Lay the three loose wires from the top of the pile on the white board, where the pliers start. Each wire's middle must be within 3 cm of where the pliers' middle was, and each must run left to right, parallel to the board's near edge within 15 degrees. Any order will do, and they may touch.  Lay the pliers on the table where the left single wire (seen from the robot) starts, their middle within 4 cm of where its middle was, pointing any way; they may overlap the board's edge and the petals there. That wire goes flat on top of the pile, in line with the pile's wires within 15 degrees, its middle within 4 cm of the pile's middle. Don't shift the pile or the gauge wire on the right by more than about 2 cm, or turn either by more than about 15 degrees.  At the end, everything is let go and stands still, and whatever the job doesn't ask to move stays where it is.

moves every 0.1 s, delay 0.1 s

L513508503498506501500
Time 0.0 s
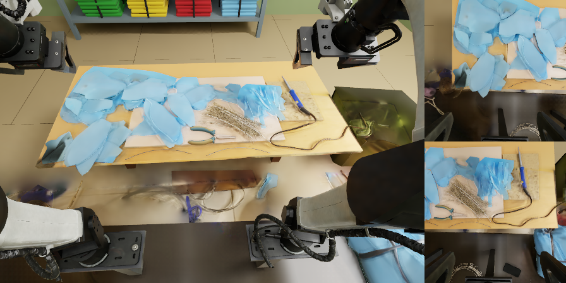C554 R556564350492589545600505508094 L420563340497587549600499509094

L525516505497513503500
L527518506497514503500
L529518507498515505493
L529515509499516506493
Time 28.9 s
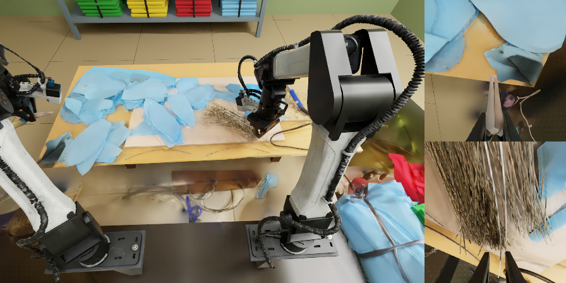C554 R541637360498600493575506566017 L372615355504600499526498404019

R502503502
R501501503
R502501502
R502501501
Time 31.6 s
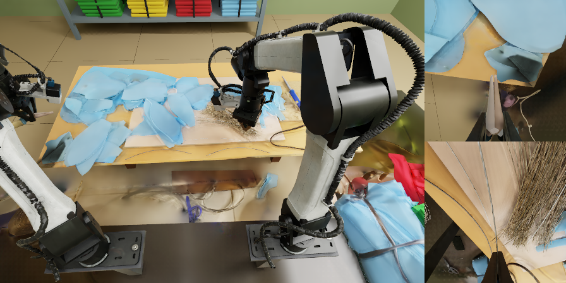C554 R523628357501600493537506593001 L372615355504600499526498404019

R487506496502481501500
R495514499502482501500
R497518499501482500500
R496517501501486500500
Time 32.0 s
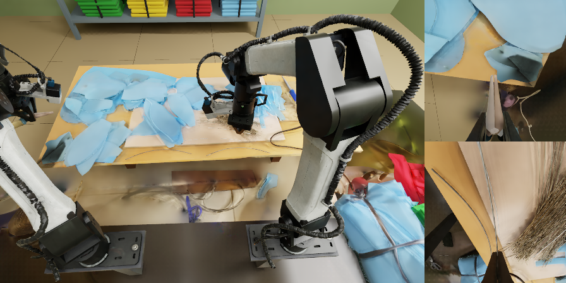C554 R521631356502600493520506598001 L372615355504600499526498404019

R495515503502490501500
R496513502502494501500
R496511501502496500500
R496510501501497500500
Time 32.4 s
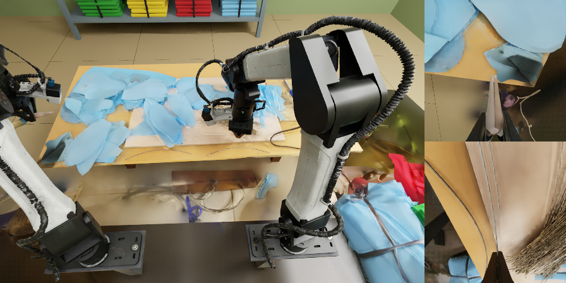C554 R521635356502600494514506599001 L372615355504600499526498404019

R496510501501497500500
R496510500501497500500
R497508499
R497505499
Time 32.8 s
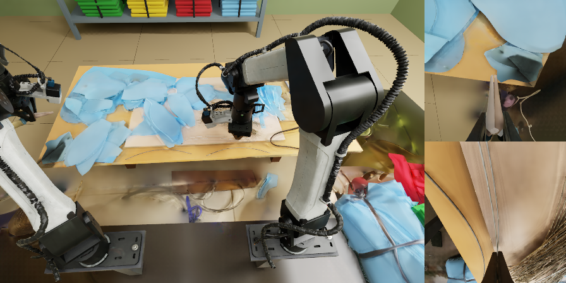C554 R521638356502600494513505599001 L372615355504600499526498404019

R496502499
R496501499
R497501499
R497501498
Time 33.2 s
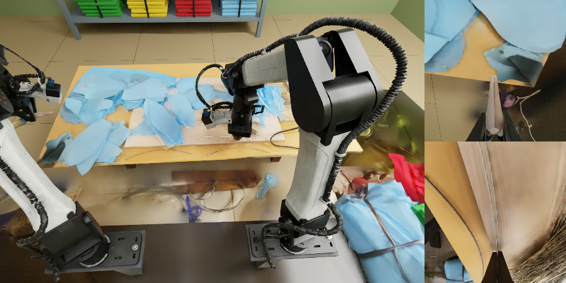C554 R520638357502600495512505599001 L372615355504600499526498404019

R498501498
hold
hold
hold
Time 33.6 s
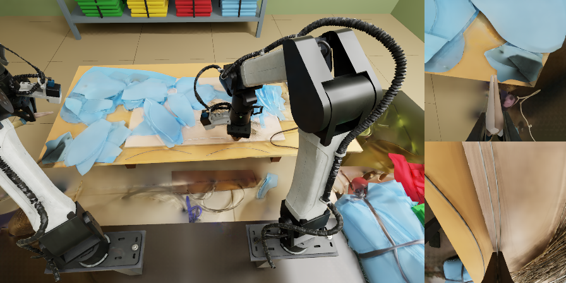C554 R519639356502600495511505599001 L372615355504600499526498404019

hold
R501500500500500500518
R501500500500500500518
R501500500500500500513
hold
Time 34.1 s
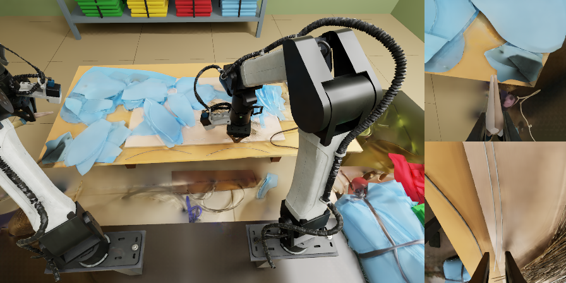C554 R519639356502600495511505599017 L372615355504600499526498404019

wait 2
R500484501
R500468500
R500453511500508500500
R499441523501517500500
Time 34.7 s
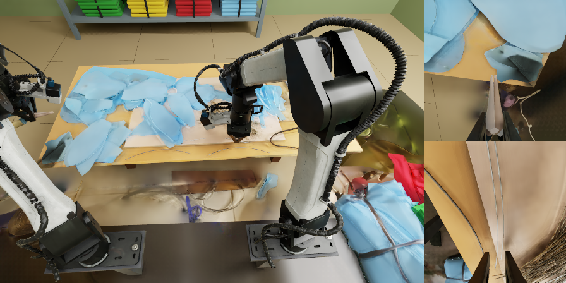C554 R519636357502600494511506599017 L372615355504600499526498404019

R499451534501522500500
R503472534498524499500
R508494529493524498500
R509505528492524498500
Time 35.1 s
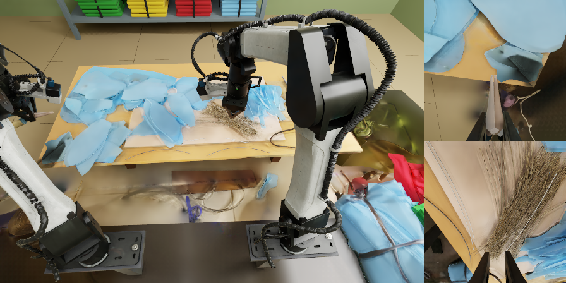C554 R517624371499600499528501596017 L372615355504600499526498404019

R506502528495523499500
R504498528497521500500
R505496521498518500500
R506501511497515500500
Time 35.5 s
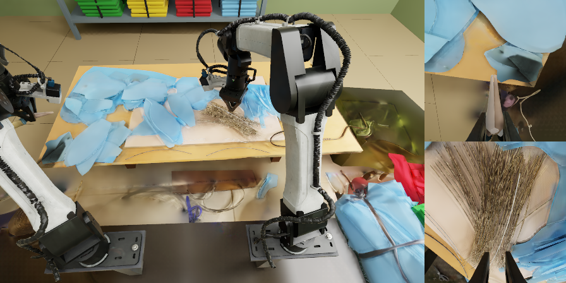C554 R517627382499600497544503590017 L372615355504600499526498404019

R507506502497513499500
R506508498497511499500
R505508499498510499500
R505509499498509500500
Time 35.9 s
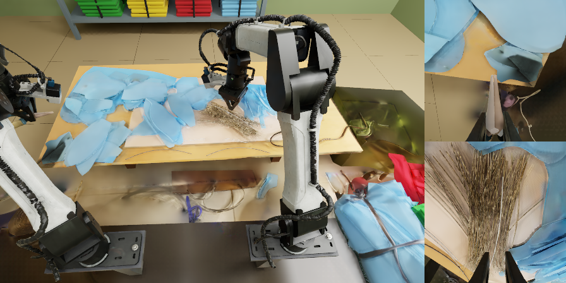C554 R517629383499600496551504586017 L372615355504600499526498404019

R504511500499508500500
R504512502499508500500
R504512503500508500500
R503510504500507500500
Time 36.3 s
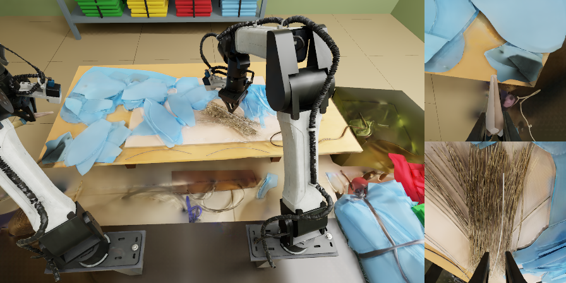C554 R518632382500600494554505584017 L372615355504600499526498404019

R504507503500506500500
R503504504500505500500
R504502503500505500500
R504502503500504500500
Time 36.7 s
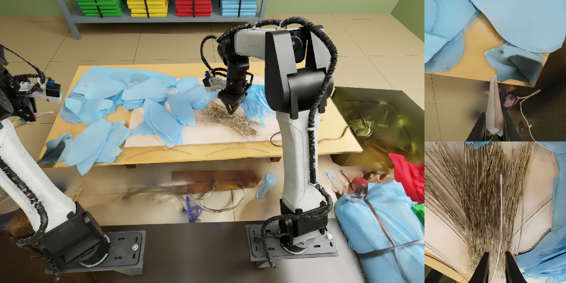C554 R518633382500600494556505583017 L372615355504600499526498404019

R504501503500504500500
R504501503500504500500
R503501503500504501500
R502500503
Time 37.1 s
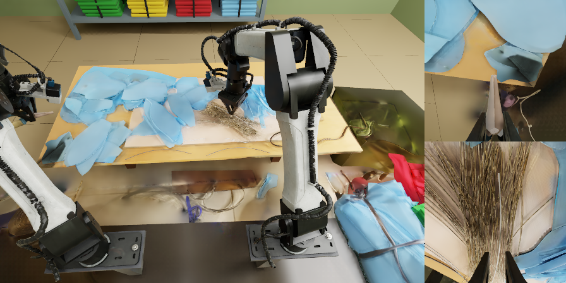C554 R519634382500600493558506581017 L372615355504600499526498404019

R501498503
R499498502
R498498502
R498498502
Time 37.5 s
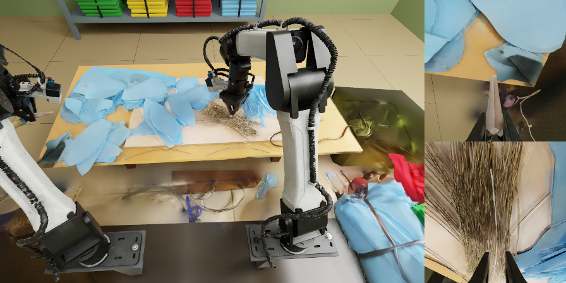C554 R519634382500600494559505580017 L372615355504600499526498404019

R499498502
R498498502
R498498502
R499499501
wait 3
R499504499500501500500
R499509498
R499513498
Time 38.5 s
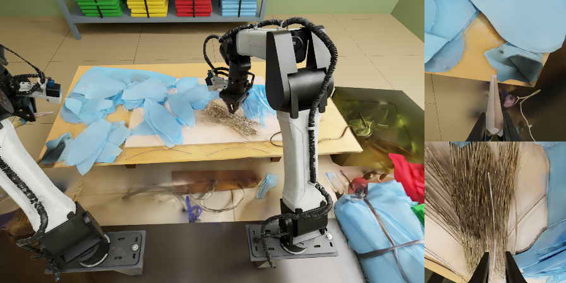C554 R519633384499600495559504580017 L372615355504600499526498404019

R499518496
R500521494
R500522493
R500518493
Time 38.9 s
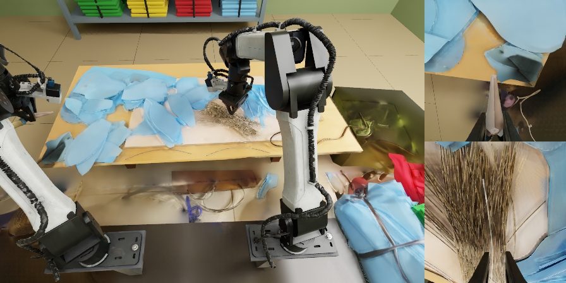C554 R519637384499600496560504580017 L372615355504600499526498404019

R500515493
R501515492498501499483
R501514492498501499483
R502514493498501498494
